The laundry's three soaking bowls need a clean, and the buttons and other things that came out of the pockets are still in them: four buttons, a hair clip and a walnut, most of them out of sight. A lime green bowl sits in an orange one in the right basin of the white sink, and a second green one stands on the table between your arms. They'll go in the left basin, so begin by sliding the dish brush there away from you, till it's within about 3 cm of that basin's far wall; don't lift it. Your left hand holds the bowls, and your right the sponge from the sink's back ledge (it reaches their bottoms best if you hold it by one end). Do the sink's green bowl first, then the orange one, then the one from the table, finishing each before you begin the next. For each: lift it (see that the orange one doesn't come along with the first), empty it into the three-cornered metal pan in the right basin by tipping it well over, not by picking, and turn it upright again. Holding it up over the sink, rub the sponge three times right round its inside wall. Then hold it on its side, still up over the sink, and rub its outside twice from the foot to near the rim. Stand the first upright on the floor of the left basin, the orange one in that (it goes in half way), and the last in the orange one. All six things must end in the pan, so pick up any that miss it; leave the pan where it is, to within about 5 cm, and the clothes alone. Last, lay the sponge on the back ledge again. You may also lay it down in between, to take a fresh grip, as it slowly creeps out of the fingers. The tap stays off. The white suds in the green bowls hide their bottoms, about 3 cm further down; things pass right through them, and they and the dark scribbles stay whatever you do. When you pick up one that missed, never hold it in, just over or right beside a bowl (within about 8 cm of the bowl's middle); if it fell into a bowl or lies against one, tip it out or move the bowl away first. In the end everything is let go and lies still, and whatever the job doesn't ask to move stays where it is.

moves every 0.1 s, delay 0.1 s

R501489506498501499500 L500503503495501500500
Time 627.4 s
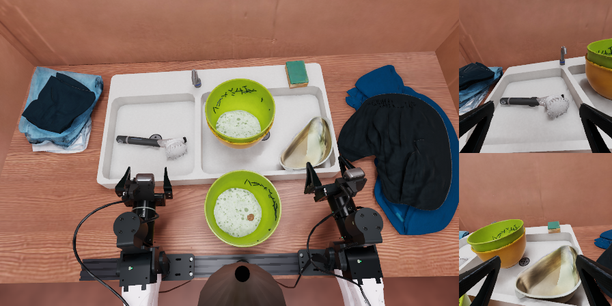C567 R558669312477502597596514522091 L440673310495511599598517503091

R501478512497501498500 L499507507490503501500
R501463520497502497500 L498507509486504502500
R502450524500502497500 L501497511488506502500
R502455521501503497500 L504489510493507503500
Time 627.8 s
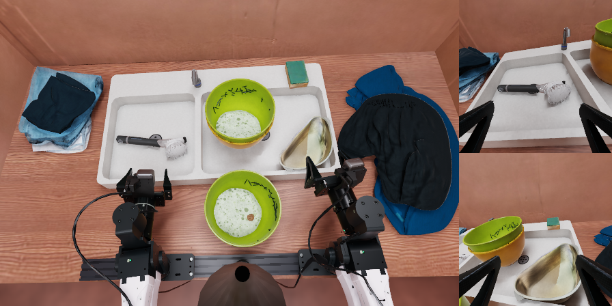C567 R557666316477511597597514521091 L438680312495527596599516501091

R502461525501503497500 L503489511493507503500
R502461531502503497500 L502491512492507503500
R502463533501503497500 L501493512491507503500
R501467535501502497500 L502495512490508503500
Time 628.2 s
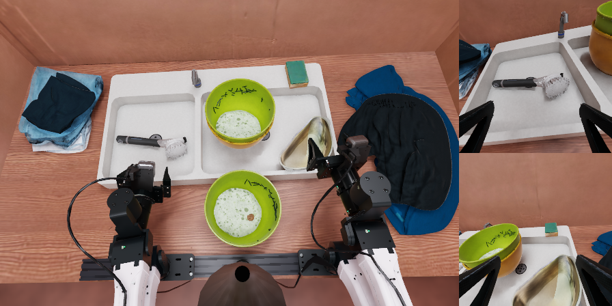C567 R558658325480516597597513519091 L438681314499541591598517494091

R501468538502502497500 L501495513489508504500
R500470538502502497500 L501493513490508504500
R501475540501503496500 L500493514491507503500
R501478542502503496500 L500494514491507503500
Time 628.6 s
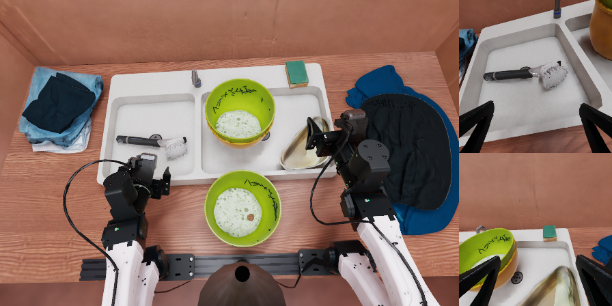C567 R558655338481522596598511517091 L438685317503556583598516485091

R500477541503503497500 L499494515491507503500
R499483541502502497500 L499494515491507503500
R498486543502502497500 L499495516491507503500
R497488542502502497500 L499494516492507503500
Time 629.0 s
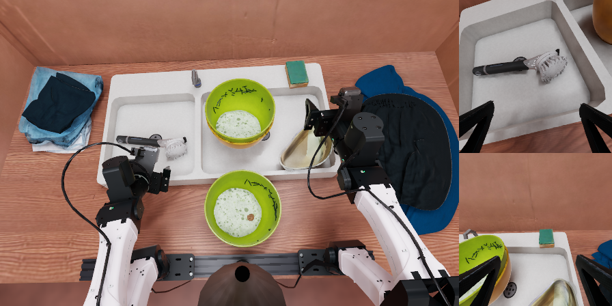C567 R558654351484526595599509515091 L438688319506570571597514478091

R497492542502502497500 L499495516491507503500
R497494543502502497500 L499496516490507503500
R497495541502502497500 L498496517491506503500
R497500541502501497500 L497496518491506503500
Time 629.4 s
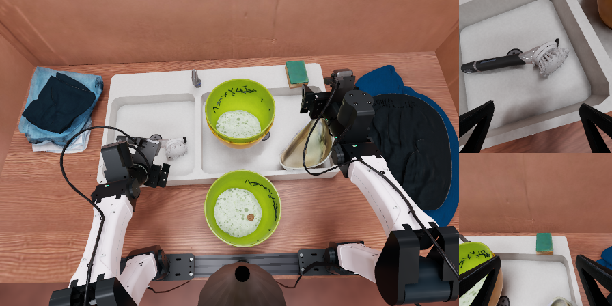C567 R558657364485530594599507513091 L438691322509581558595510471091

R496501541502501497500 L498498517490506503500
R496503540502501497500 L498498517491507504500
R497506539502502497500 L498499517491507504500
R496508539502502497500 L498500518490507504500
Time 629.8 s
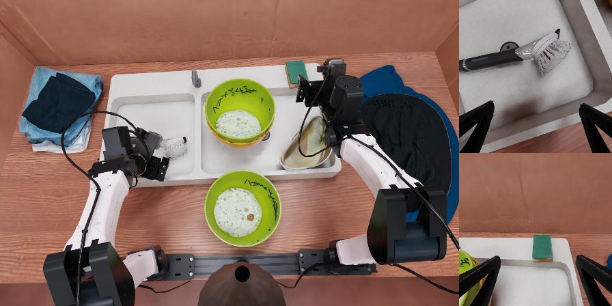C567 R557663376487533593599505512091 L437693325510589544594506466091

R496509537501501497500 L498500518490507503500
R496509533501501497500 L498500517492506503500
R496505528503501497500 L499499516494506503500
R496501525503501498500 L499498514495505503500
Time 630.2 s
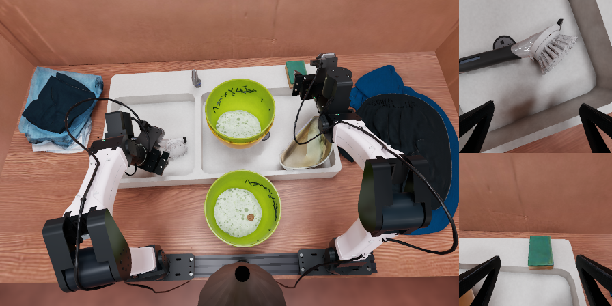C567 R557671386488536592599503511091 L436695327511595530592502461091

R496500521503501498500 L500498513496505502500
R496497519503501498500 L499498511497504502500
R496495514503501499500 L500497510499504502500
R496493514504501499500 L500497510500504502500
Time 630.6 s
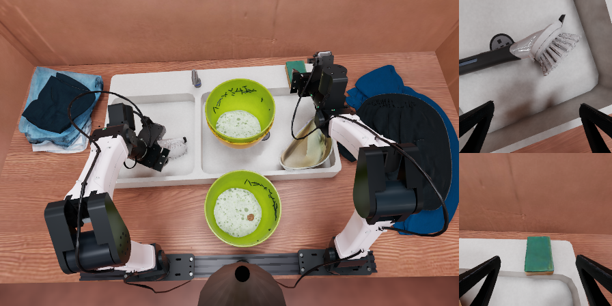C567 R557675390489537592599502511091 L436696329510597523591500458091

R496493514504500499500 L501497510499503501500
R496495514503500499500 L501498510499503501500
R496497514503500499500 L501498510499503501500
R496496514503500499500 L500498509499503501500
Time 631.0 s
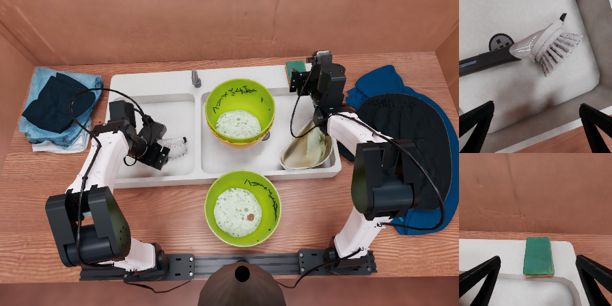C567 R557676392490538592599502510091 L436697330510597520590499457091

R496495513503500499500 L500497509499503501500
R496492511504500499500 L501497508500503501500
R496490510504501499500 L501497508501503501500
R496490509504501499500 L501497507501503501500
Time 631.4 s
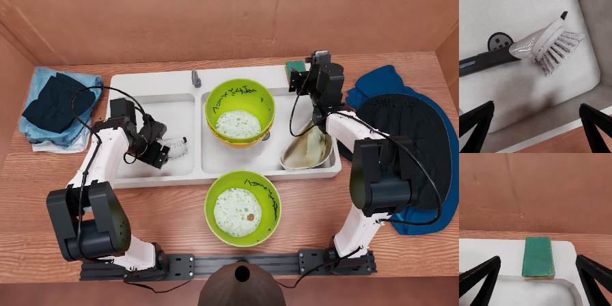C567 R557678393490538592599502511091 L436697330510598517590498457091

R496490509503500499500 L501497507501503501500
R496491508503500499500 L501497506
R497492506 L501498503
R498496503
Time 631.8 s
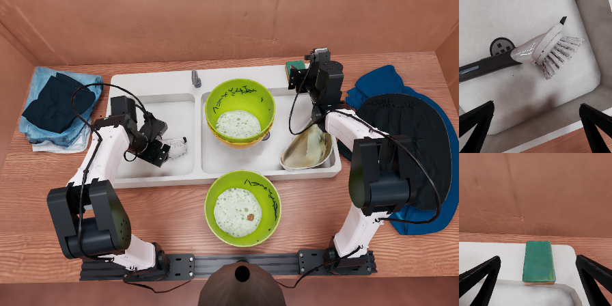C567 R556676395490536593599501511091 L436696332510598518589499455091

R500498502
hold
hold
hold
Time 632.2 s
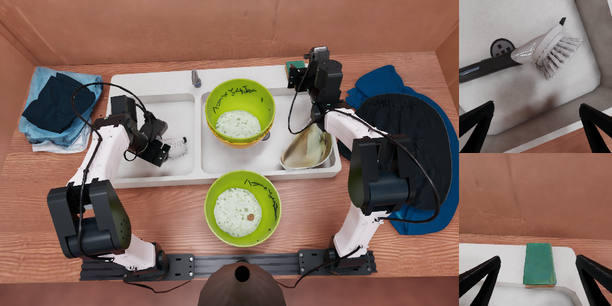C567 R556675395490536593599500510091 L436696332510598518589500454091

R501510505 L500512502501499499500
R501521510501501499500 L500524503501498499500
R501535511 L501537501500497499500
R501543509 L503546492496496498500
R501542506 L504543490496496498500
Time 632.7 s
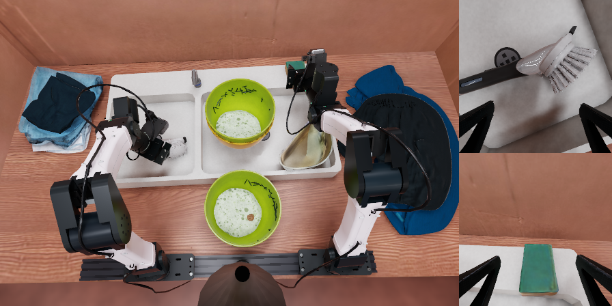C567 R556682399491533594600499510091 L435702336509597523589503454091

R500538505 L504537490496496498500
R500532503 L503526493497496498500
R501528502 L503520496498496498500
R501520501 L503513506499495498500
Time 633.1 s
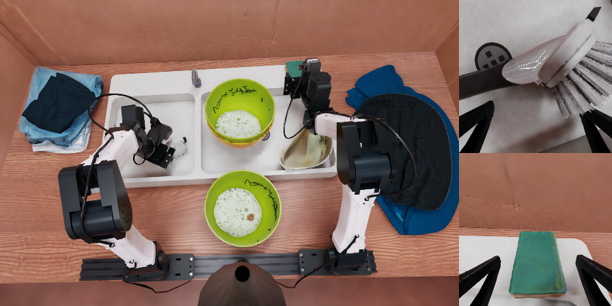C567 R556694401491534594600499510091 L436711337509597522590502456091

R501515501 L504510513500494497500
R501510500 L503506526502493497500
R501507500 L502500538505493497500
R501505500 L503497544506493497500
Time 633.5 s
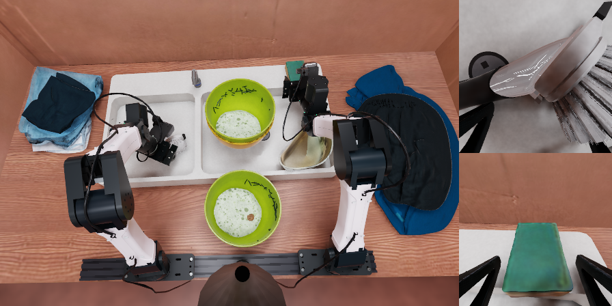C567 R556699401491534593600499510091 L437714342510597522591500458091

R501504500 L504498544505493497500
R501504499 L505499543503494497500
R501503499 L504500542502495496500
R501503499 L504500539502495497500
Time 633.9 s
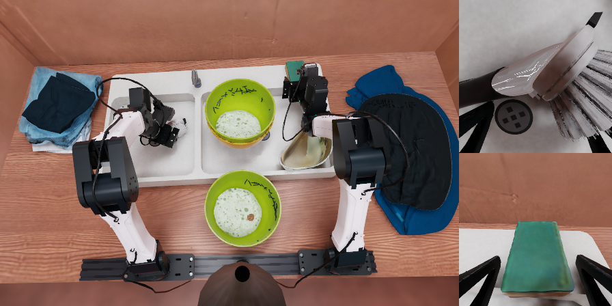C567 R556699402491534594600499510091 L437714357509596527592502462091

R501503499 L504500538502495497500
R501503499 L505500533501495497500
R501503499 L504500529501496497500
R501503499 L502496519501496497500
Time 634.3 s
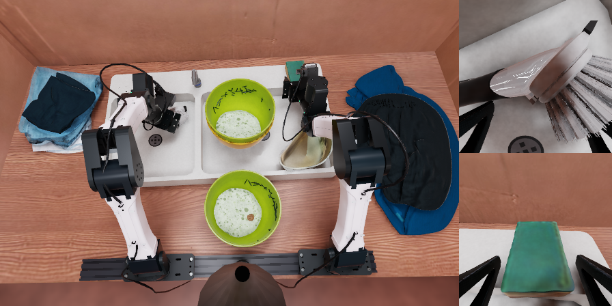C567 R556699402491534594600499510091 L438713370510595529593501464091

R501502499 L502491511501497497500
R500502499 L502478501500497498500
L502469496501497498500
L502468496502497498500
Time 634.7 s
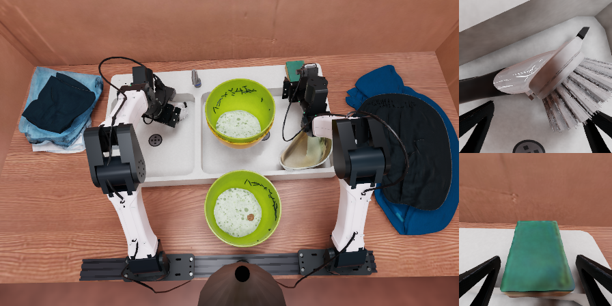C567 R556700402491535593600499510091 L438711372510596527594500465091

L502461499504498498500
L502455502506498499500
L501454504507498499500
L501458504507498499500
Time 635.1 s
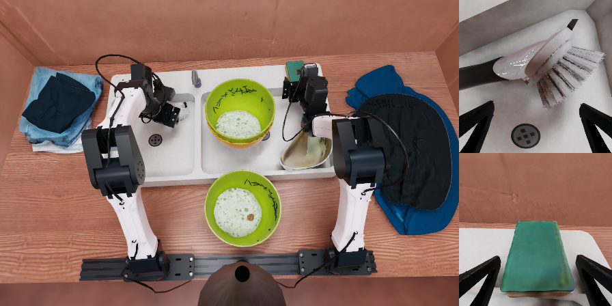C567 R556700402491535593600499510091 L439707369510596524594499466091

L501463503507498499500
L501468502506498498500
L501472502505498498500
L501471502505498498500
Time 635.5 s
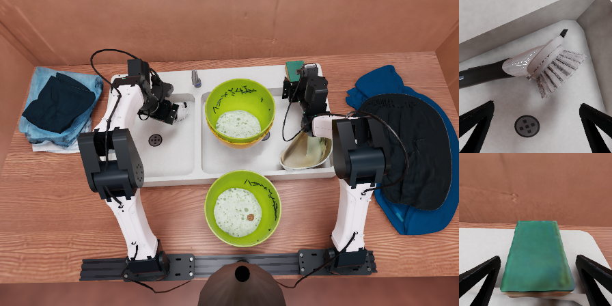C567 R556700402491535593600499510091 L439702369510596525594499466091

L501470502506498498500
L501469502506498499500
L501469502506498499500
L501472503506498498500
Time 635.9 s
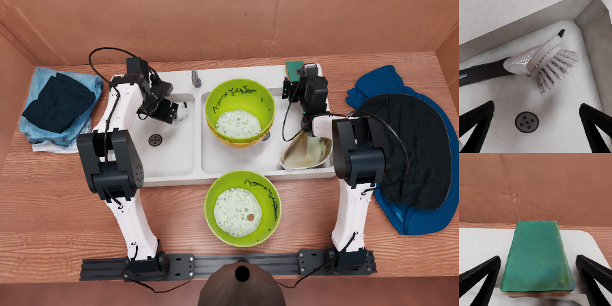C567 R556700402491535593600499510091 L439700368510596525594499466091

L501475503506498498500
L501476503506498498500
L501477503505498498500
L501477503505498498500
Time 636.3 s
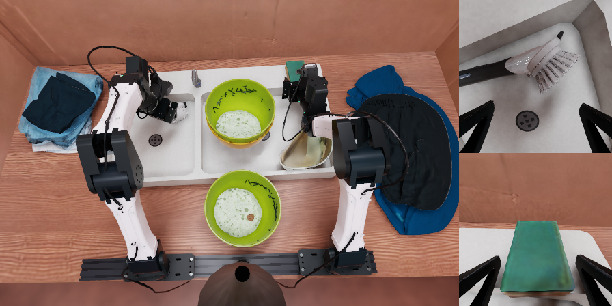C567 R556700402491535593600499510091 L439698369510596526594499466091

L501480503505498499500
L500487502504499499500
L500496501
L500503500
